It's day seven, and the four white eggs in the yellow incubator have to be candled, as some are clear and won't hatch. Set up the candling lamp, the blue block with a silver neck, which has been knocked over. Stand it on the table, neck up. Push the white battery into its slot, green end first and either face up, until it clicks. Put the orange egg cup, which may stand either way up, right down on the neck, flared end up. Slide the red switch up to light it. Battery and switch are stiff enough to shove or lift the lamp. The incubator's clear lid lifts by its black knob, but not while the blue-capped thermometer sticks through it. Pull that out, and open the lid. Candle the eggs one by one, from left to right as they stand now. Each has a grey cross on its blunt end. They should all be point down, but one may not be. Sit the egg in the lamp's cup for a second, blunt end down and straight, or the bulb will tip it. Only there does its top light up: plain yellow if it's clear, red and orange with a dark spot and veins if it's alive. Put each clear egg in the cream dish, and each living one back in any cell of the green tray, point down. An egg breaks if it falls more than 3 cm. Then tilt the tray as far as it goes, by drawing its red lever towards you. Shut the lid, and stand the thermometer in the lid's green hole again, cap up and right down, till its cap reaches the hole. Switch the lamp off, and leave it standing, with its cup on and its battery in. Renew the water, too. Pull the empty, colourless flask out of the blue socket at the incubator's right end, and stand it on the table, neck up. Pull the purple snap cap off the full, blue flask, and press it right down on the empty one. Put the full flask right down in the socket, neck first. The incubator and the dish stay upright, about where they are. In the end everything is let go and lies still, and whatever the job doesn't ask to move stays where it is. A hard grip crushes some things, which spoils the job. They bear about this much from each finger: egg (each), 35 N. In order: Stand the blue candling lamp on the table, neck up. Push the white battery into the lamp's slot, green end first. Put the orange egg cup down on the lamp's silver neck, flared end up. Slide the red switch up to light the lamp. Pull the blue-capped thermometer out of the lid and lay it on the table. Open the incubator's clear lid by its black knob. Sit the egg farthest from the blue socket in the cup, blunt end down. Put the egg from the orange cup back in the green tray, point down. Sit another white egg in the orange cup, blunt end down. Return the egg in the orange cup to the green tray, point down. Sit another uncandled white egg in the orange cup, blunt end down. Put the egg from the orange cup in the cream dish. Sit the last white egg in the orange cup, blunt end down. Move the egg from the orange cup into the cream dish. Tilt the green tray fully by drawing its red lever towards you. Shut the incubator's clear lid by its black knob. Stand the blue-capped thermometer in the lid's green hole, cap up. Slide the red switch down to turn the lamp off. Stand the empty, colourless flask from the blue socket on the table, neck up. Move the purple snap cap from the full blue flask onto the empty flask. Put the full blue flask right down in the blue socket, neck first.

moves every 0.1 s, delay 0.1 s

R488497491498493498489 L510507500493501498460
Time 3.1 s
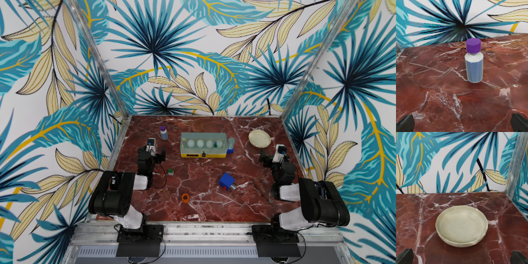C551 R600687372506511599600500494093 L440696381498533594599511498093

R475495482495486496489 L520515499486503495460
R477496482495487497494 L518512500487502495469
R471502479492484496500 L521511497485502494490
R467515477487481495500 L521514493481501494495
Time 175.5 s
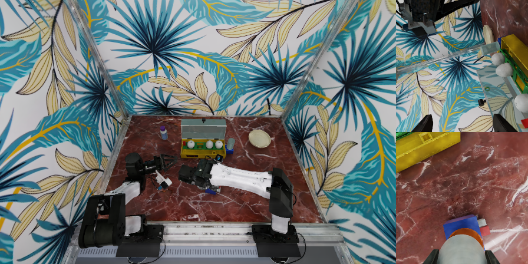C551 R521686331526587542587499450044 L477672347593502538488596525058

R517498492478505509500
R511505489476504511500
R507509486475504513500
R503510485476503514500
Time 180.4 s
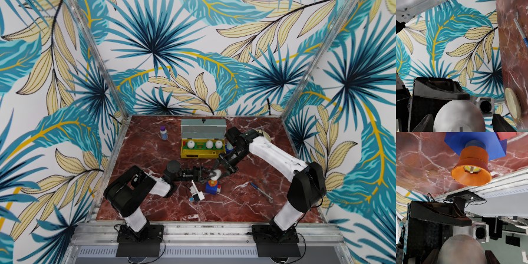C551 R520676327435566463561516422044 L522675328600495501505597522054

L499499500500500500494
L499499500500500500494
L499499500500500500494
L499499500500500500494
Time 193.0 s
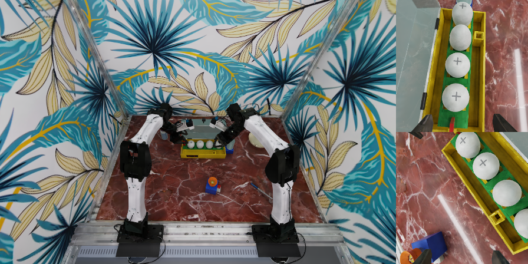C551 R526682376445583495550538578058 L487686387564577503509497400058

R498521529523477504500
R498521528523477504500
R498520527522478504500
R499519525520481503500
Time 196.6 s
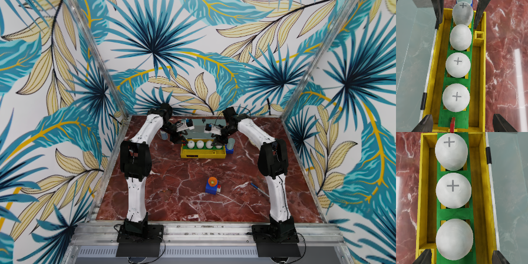C551 R520698392440580505506498600058 L487686387564577503509497400058

R494514495
R495513496
R495515495
R494517495
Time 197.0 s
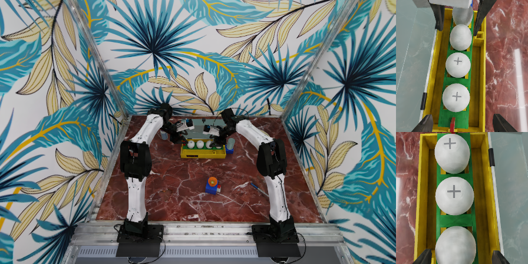C551 R519700392440580505506498600058 L487686387564577503509497400058

R494517494
R496515495
R499512495
R500510496
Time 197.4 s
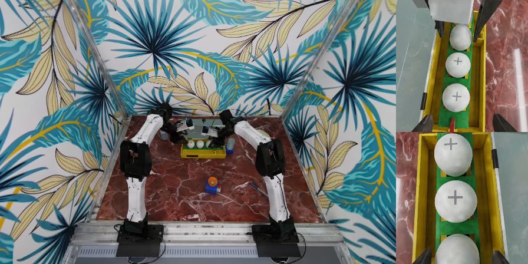C551 R517701392440580504505499600058 L487686387564577503509497400058

R501510495
R501510495498501498500
R501510495498501498500
R501507496
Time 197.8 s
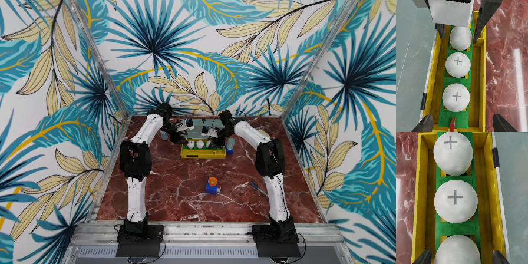C551 R517703391440580503506500600058 L487686387564577503509497400058

R500503499
hold
hold
hold
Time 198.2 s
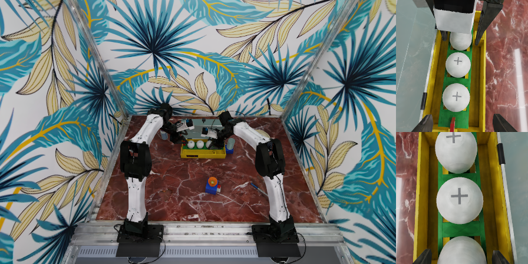C551 R517704391441580504506500600058 L487686387564577503509497400058

hold
hold
R500499500500500500495
R500499500500500500495
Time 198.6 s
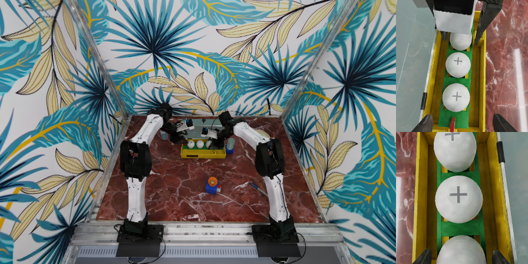C551 R517704391441581504506500600057 L487686387564577503509497400058

R500499500500500500494
R500499499500500500494
R500499500500500500494
R500499500500500500494
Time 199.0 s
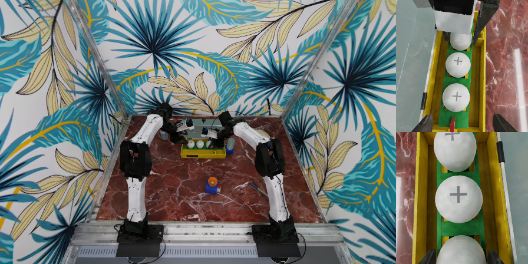C551 R517704391441581504506500600048 L487686387564577503509497400058

R500499500500500500494
R500499500500500500494
R500499500500500500494
R500499500500500500495
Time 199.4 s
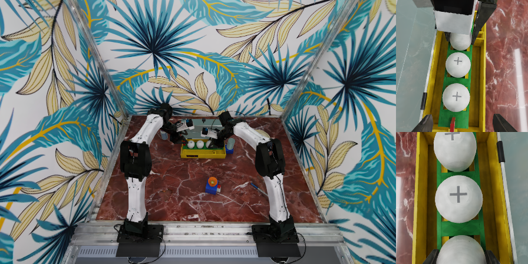C551 R517704391441581504506500600044 L487686387564577503509497400058

R500499500500500500495
R500499500500500500507
hold
hold
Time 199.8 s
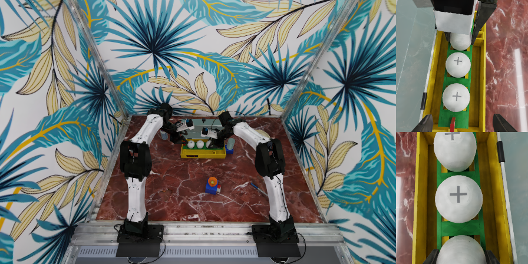C551 R517704391441581504506500600044 L487686387564577503509497400058

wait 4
R500487500
R500476500
R500465500
R500458500
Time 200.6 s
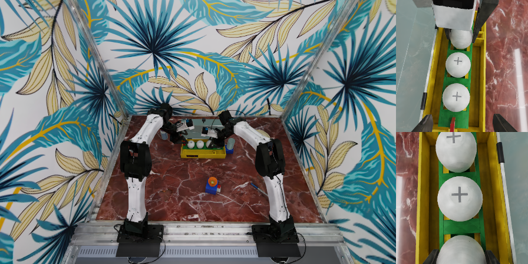C551 R517700391442581503507501600044 L487686387564577503509497400058

R501457493501499501500
R502457485
R505458466500496502500
R506448452503494504500
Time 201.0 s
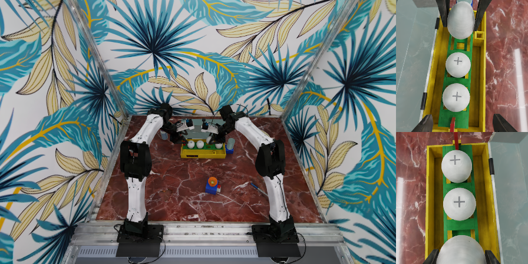C551 R518693389442582502506502600044 L487686387564577503509497400058

R506447447505493506500
R503451450507493507500
R500462456506493507500
R499474457504493506500
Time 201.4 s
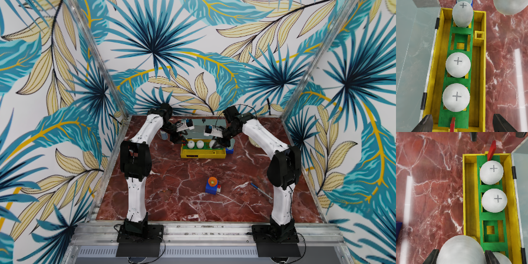C551 R520680372441581502502499600044 L487686387564577503509497400058

R498479457504493506500
R498478456504494506500
R497479455504495506500
R496482456504497506500
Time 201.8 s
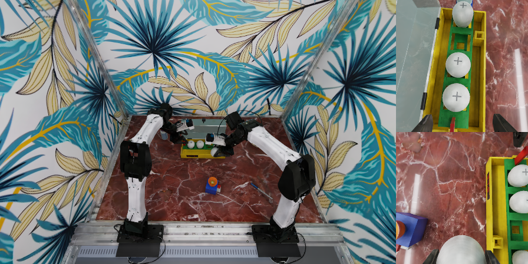C551 R521677358441581499496499600044 L487686387564577503509497400058

R497487457503498505500
R496496458502500503500
R496501462501502502500
R496505468501503501500
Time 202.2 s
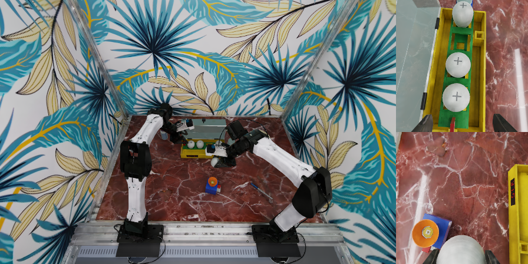C551 R520677342440580496493500600044 L487686387564577503509497400058

R497502479502504502500
R497504488503504502500
R497504492503504502500
R496506494503503502500
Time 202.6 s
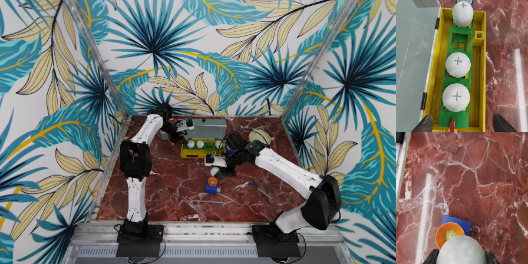C551 R520681334442581496496502600044 L487686387564577503509497400058

R496504495503503502500
R497502497503503503500
R497499497503502503500
R497498498503502503500
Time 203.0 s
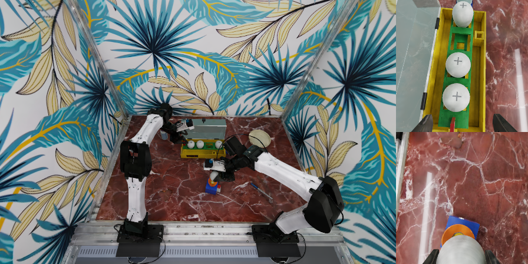C551 R520685332443582496498503600044 L487686387564577503509497400058

R496499498503502503500
R497500497503501503500
R498498498503501503500
R498495500504501503500
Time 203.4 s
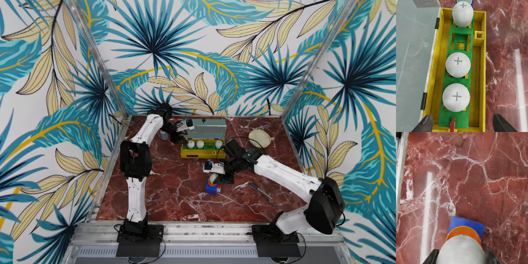C551 R519687330444583496499504600044 L487686387564577503509497400058

R497493502504501503500
R498493502504500503500
R498493502503500503500
R498493502503500503500
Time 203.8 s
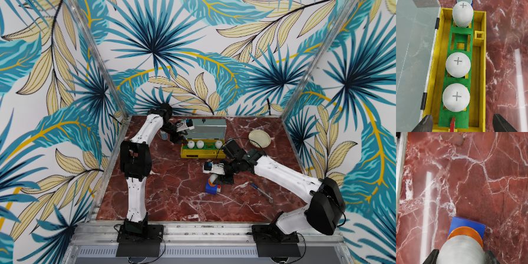C551 R519687330443582497499503600044 L487686387564577503509497400058

R498494502503500503500
R499496501502500502500
hold
hold
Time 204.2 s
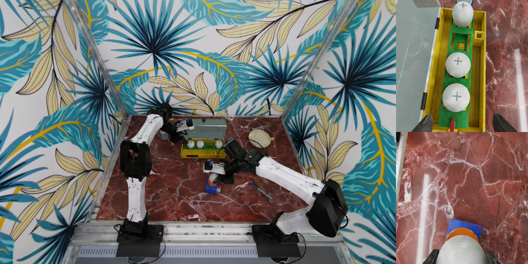C551 R519685331441581500499500600044 L487686387564577503509497400058

hold
hold
R500506500
R500510500
R500509500
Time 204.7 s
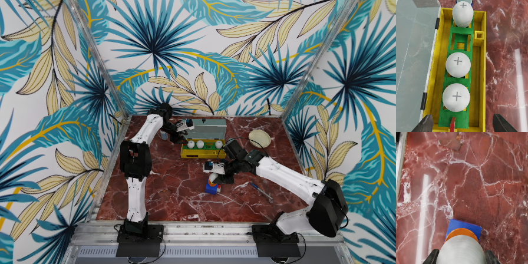C551 R519686330442581500499500600044 L487686387564577503509497400058

R499509501
R498508502
R498510502
R498512501
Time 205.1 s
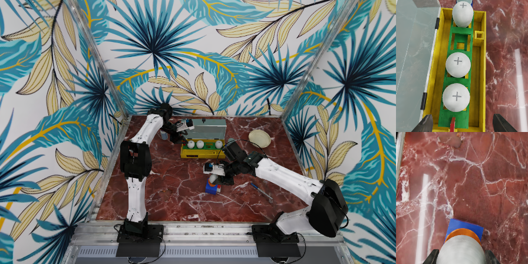C551 R519689330441581500499500600044 L487686387564577503509497400058

R498512502
R498513502
R498511501
R498509501
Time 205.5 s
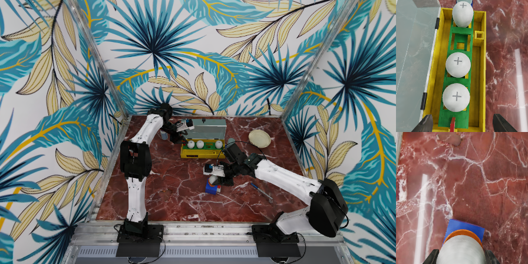C551 R519691330441581501499499600044 L487686387564577503509497400058

R499507501
R499506501
R499506501
R499506500
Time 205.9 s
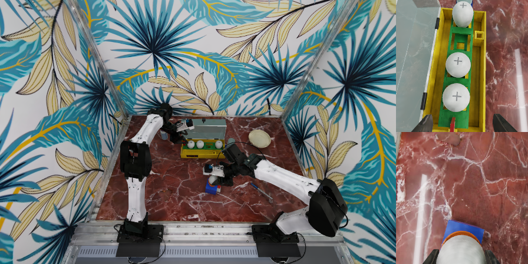C551 R518692331441581500499499600044 L487686387564577503509497400058

R500503500
hold
hold
hold
R500500500500500500514
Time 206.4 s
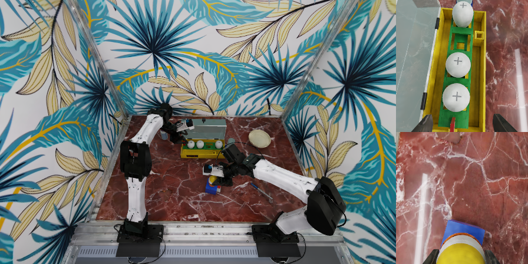C551 R518692331441581500499500600044 L487686387564577503509497400058

R500500500500500500512
R500500500500500500507
hold
hold
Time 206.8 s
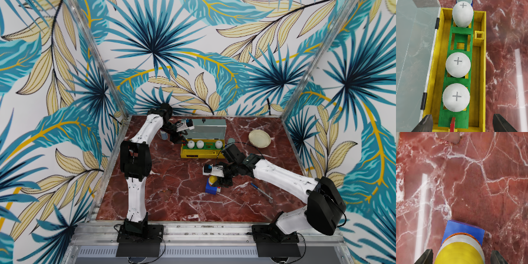C551 R518692331441581500499499600056 L487686387564577503509497400058

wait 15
R501500500500500500495
R501500500500500500495
R501500500500500500494
R501500500500500500494
R501500500500500500494
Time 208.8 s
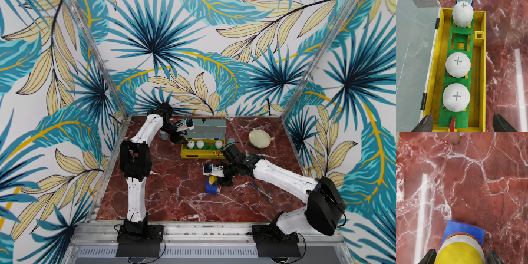C551 R518692331441581500499499600047 L487686387564577503509497400058

R500500500500500500494
R500500499500500500494
R500500500500500500494
R501500500500500500495
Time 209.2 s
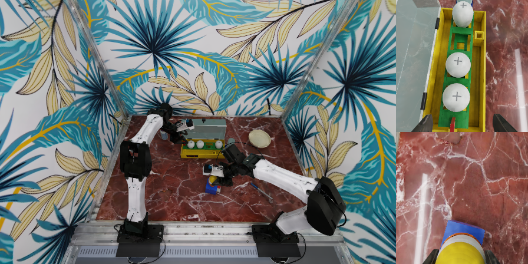C551 R518692331441581500499500600044 L487686387564577503509497400058

R501500500500500500495
R500500500500500500507
hold
hold
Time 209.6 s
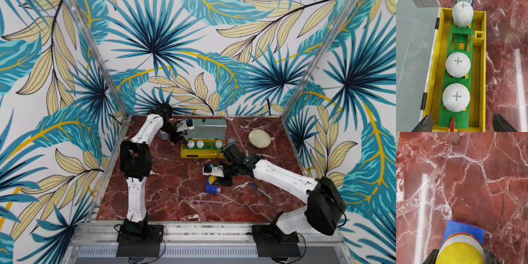C551 R518692331441581500499500600044 L487686387564577503509497400058

hold
R501492500 L515500500501500502500
R501483501 L530499501503501504500
R502476501 L542499502504501506500
R508472510501502501500 L548501504505500505500
R514472519502504501500 L545506507503498505500
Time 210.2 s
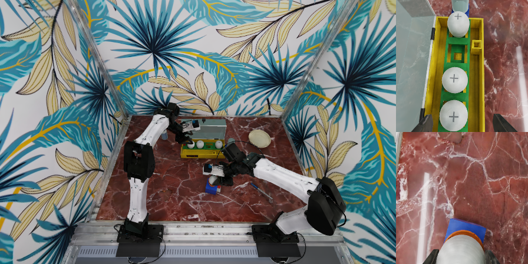C551 R519690331443582499500501600044 L499685386561579504504502400058

R519473524502505502500 L537511510502496504500
R521477528502505502500 L535515512501495503500
R523483529502504503500 L534516511500495501500
R524488531502504503500 L537515510500496500500
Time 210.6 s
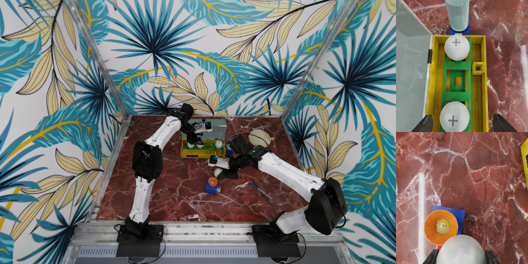C551 R528685340443582505509501600044 L511688387559581505504503400058

R515492522501502503500 L526511509500496500500
R514493522501501502500 L526512508499496499500
R516492526502502503500 L528514508498496498500
R521492533502504503500 L535517509498497496500
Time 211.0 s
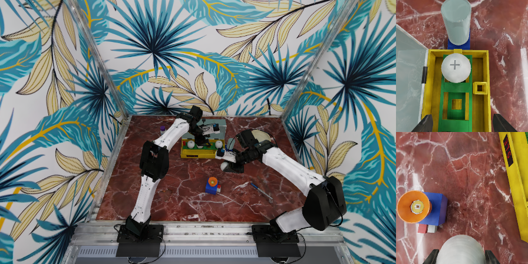C551 R535686347444583508515501599044 L520692388560580504505502400058

R516492526502503503500 L527515507498497497500
R514493525502502503500 L517510504499498498500
R516493526502502503500 L508501504
R521494533502504503500 L504496506501498498500
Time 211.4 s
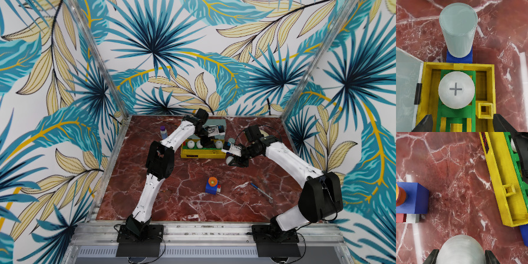C551 R542687356445583511522501598044 L527697388560580502505499400058

R516493527503503503500 L503497506
R516494526503502503500 L502498505
R516493527503502503500 L502500503
R521494534502504503500 L501502502
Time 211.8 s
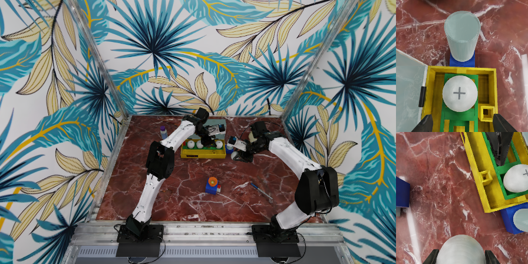C551 R550688364446583515528501596044 L527695389561579504506501400058

R517494527502503503500 L501502501
R517495526502503503500 L500502500
R517496527502503503500
R521496534502505503500
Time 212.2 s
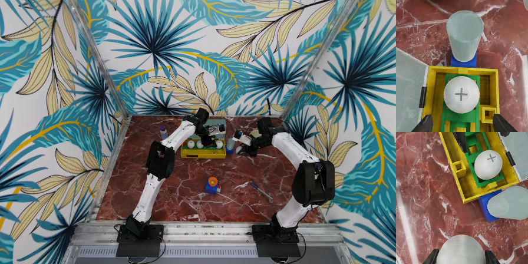C551 R558689373447583519535501594044 L527696389561579504507500400058

R516496526502503503500
R517496526502504502500
R518496528503504502500
R523497536503505503500
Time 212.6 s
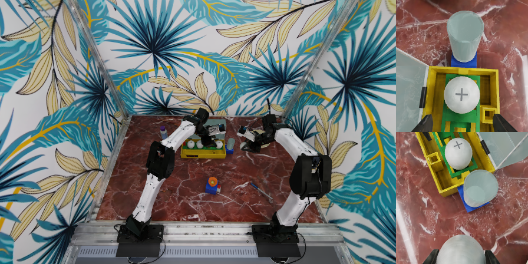C551 R565690381448582523541501591044 L527696389561579504507500400058

R518497527502504503500
R519498527502504502500
R519498528502504502500
R523498535503505502500
